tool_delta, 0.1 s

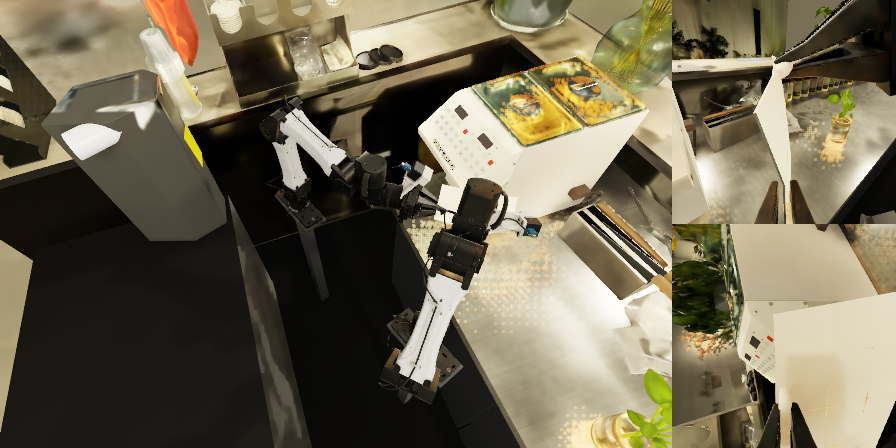R 261 649 495, 45 42 79, -13 90 -41, 9. L 189 722 524, 94 5 -35, -35 -6 -94, 10. Camera 1058, -7 82 56, 100 8 0

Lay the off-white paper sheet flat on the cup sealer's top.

R499500500500500500491 L510499501500503499490
